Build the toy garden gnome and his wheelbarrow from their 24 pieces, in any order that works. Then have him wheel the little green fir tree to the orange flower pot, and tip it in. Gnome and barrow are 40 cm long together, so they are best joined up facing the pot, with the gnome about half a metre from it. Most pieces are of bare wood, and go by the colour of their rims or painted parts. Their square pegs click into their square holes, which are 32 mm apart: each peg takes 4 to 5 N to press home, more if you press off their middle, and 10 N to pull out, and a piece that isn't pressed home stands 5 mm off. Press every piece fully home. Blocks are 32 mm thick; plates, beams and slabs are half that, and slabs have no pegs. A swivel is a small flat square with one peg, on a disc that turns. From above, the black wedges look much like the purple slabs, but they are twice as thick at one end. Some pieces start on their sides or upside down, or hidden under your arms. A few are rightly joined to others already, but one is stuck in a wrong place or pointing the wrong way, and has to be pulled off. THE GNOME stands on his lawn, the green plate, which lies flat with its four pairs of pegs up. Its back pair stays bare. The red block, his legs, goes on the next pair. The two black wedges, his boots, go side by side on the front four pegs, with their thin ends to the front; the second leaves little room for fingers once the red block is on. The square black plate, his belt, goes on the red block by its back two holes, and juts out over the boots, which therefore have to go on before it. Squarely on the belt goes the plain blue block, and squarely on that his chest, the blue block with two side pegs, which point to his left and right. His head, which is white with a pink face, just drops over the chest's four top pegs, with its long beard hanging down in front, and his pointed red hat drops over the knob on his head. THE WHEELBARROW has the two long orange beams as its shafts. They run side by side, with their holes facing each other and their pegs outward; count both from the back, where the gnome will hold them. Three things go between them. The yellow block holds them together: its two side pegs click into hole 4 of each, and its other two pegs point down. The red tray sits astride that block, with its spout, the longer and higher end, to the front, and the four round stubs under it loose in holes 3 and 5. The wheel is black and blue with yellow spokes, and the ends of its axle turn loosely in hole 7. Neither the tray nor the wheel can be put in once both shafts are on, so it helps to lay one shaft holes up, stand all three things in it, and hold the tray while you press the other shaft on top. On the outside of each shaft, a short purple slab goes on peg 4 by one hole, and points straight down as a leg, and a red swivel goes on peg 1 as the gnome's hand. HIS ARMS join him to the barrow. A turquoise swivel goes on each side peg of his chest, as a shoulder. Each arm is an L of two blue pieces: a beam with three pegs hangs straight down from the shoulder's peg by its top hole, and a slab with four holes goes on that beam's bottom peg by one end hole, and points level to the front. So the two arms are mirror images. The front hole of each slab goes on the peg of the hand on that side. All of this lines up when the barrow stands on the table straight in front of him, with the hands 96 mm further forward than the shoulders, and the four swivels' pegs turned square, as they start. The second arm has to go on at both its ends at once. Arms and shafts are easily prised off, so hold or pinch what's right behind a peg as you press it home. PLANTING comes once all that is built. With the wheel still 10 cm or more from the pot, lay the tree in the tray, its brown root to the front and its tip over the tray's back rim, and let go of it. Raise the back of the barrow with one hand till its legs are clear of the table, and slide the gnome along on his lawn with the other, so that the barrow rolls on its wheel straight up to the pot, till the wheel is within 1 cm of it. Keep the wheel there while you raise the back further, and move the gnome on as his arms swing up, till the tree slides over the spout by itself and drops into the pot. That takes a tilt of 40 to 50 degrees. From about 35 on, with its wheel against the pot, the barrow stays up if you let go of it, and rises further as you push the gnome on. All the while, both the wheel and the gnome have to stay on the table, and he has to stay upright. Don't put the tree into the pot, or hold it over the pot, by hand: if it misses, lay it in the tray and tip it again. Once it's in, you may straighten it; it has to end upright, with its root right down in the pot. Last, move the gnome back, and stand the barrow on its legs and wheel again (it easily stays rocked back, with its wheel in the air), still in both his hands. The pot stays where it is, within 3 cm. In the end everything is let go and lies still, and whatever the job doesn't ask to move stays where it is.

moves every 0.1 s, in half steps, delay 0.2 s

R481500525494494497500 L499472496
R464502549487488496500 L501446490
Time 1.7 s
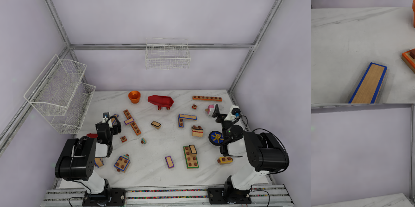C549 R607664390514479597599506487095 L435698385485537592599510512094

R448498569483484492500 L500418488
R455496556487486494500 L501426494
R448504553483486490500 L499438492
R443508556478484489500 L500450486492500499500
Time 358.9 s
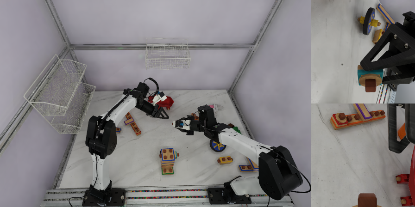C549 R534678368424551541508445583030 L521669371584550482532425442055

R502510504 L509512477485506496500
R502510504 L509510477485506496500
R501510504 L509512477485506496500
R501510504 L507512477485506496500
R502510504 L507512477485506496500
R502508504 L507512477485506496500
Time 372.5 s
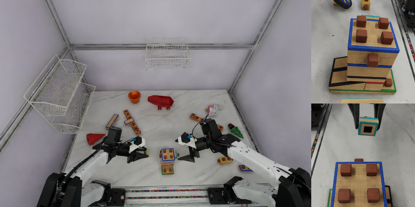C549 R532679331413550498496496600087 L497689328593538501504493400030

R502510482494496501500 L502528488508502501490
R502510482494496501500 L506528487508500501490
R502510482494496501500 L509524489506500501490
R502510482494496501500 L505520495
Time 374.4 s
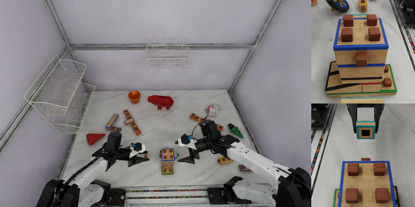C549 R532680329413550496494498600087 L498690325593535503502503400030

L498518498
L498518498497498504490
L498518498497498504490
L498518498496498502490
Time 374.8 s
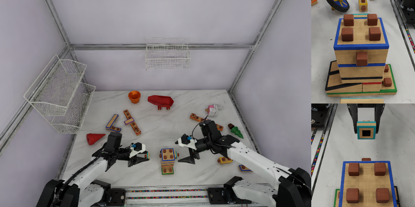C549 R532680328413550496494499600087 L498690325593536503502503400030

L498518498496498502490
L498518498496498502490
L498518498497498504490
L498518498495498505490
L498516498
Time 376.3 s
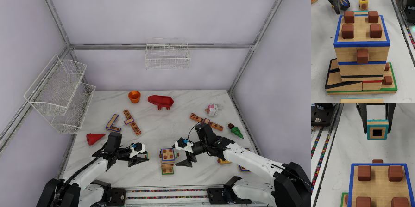C549 R528685325413549491491502600087 L498692326593536503503502400030

R486516520506506499500 L499506496
R488514520506506499500 L499504496
R490518517506506499500
R488522516506506497500
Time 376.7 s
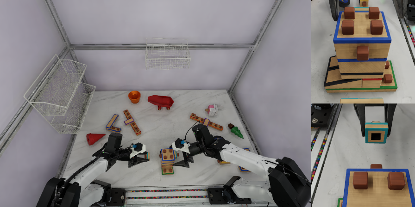C549 R526687326413548491491501600087 L498692325593537504503501400030

R488524516506506497500
R490518517506506497500
R494514519506506497500
R496510517506506497500
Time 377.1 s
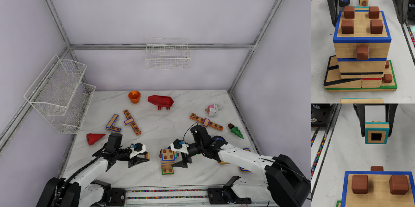C549 R524689326413548491490501600087 L497693325593537503503501400030

R498510516504506498500
R498510514504506498500
R500510516504506498500
R500510514504506498500
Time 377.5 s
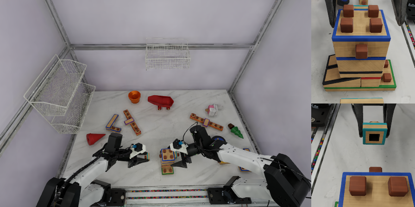C549 R524689326413548492491501600087 L497693325593538503503500400030

R500510514504506498500
R500510514504506498500
R500510514506506497500
R500510514506506497500
R500510514506506497500
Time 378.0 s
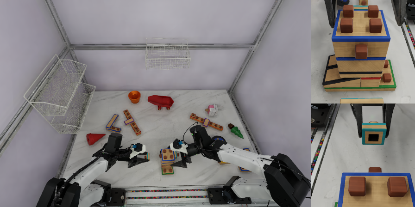C549 R523689326413548492491501600087 L497693325593538503503500400030

R500508514504504498500
R500508514504504498500
R500508514504504498500
R500508514504504498500
R500508514504504498500
R500508514504504498500
R500506514506504499500
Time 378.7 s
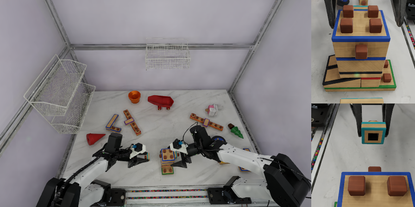C549 R524690326413549492491501600087 L497693325593538503503501400030

R500502512506504499500
R499500508
R499500506
R501500506
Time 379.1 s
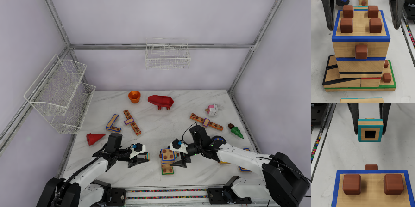C549 R523691327413549493493500600087 L497693325593538503503501400030

R501500504
hold
hold
R501500504
R501500504
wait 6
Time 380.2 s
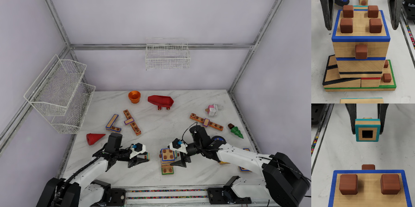C549 R523691328413550494493499600087 L497693325593538503503501400030

R500500500500500500460
R500500500500500500460
R500500500500500500460
R500502498500500500460
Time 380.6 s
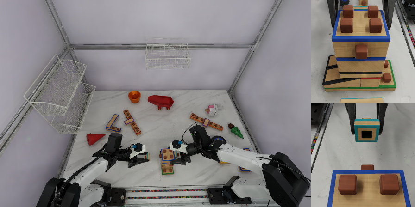C549 R523691328413550495494499600066 L497693325593538503503501400030

R500502498500500500460
R500502500500500500460
R502502498
hold
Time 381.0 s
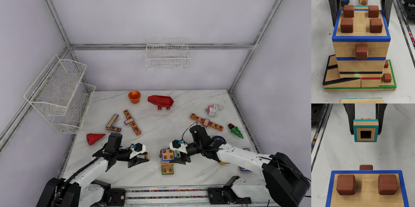C549 R523690328413549495494499600063 L497693325593538503503501400030

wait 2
L514500500
L524500501
L529498504
L526496511
L522498515502494498490
L520498514502494498490
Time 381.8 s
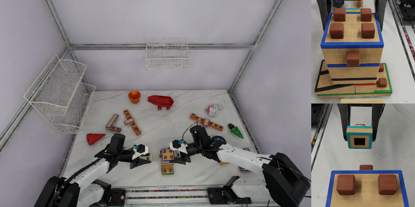C549 R523690328413549495494499600063 L501693323593538501501500400030

L520498514
L520496514
L518496514
L510498513
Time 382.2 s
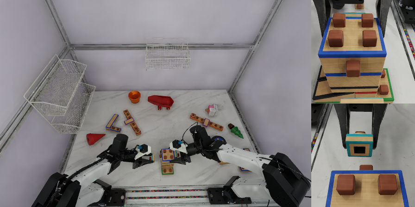C549 R523690328413549495494499600063 L504693324593538501501500400030

L505498511
L501498510
L501498508
L503498508
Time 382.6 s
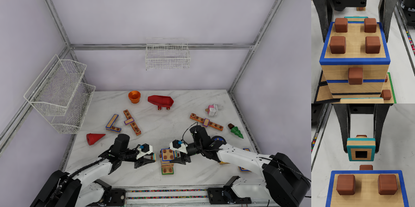C549 R523690328413549495494499600063 L506693324593537502503500400030

L503500508
L503500508
L501498508
L501498506
L501500506
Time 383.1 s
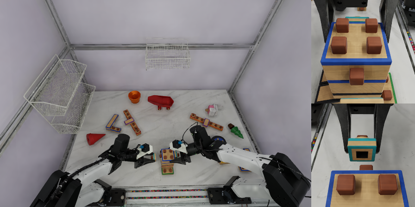C549 R523690328413549495494499600063 L506693324593537503503500400030

L501498506
L501500506
L501500506
L501498506
L501500506
L501500506
L501500506
L501498506
L501498506
L501500506
L501500506
L501500506
L501500506
L501500506
L501500504
L501498504
hold
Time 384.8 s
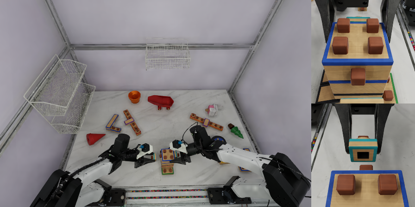C549 R523690328413549495494499600063 L506693325593537503503501400030

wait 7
L506496501
L510494503500500502490
L517492504
L515490506
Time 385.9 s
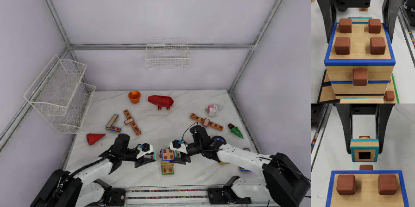C549 R523690328413549495494499600063 L506693325593537504504501400030

L515488508
L515486510
L513486508
L511486509
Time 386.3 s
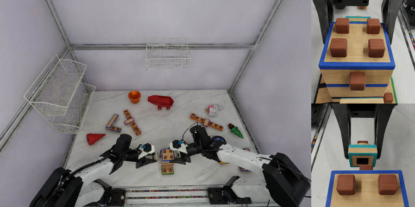C549 R523690328413549495494499600063 L507694325592539503503499400030

L507486509506500499490
L507486509
L507486507
L507488505
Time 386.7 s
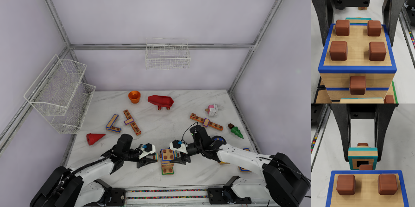C549 R523690328413549495494499600063 L508694325592539503504500400030

L504490503
L504490503
L504490503
L504490503
L504490503
L504490503
L504490503
L502494502
